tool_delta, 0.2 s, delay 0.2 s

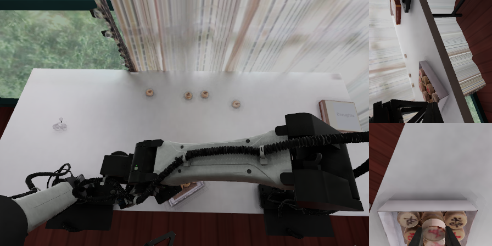R -63 568 67, 1 100 0, -51 0 86, 24. L -41 550 -65, 60 46 65, -32 89 -33, 0. Camera 614, -1 91 41, 100 1 0

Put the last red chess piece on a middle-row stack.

R499500504499501500494 L500500500500500500500
